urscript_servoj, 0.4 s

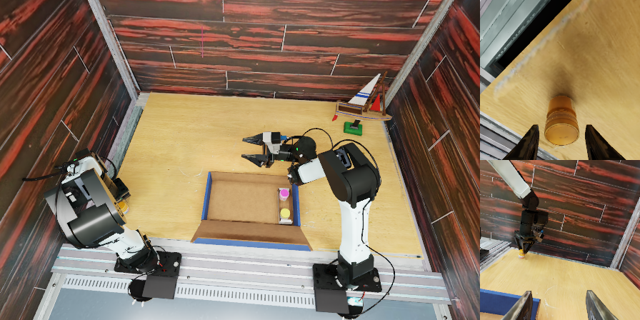R joints 25 122 55 89 -65 6, 336 27 202, -4 99 15, 97 1 23, 52. L joints 39 84 47 -52 0 -9, 174 446 47, -1 0 -100, 74 -67 0, 45. Camera -159 16 883, 55 3 -84, 7 -100 1
servoj([0.4417, 2.1329, 0.9617, 1.5579, -1.1380, 0.1106]) # right
rq_move(109) # right
servoj([0.6777, 1.4726, 0.8130, -0.9147, 0.0029, -0.1611]) # left
rq_move(129) # left

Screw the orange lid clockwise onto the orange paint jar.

servoj([0.4417, 2.1329, 0.9617, 1.5555, -1.1380, 0.1088]) # right
rq_move(108) # right
servoj([0.6821, 1.4800, 0.7910, -0.9038, 0.0039, -0.1571]) # left
rq_move(126) # left
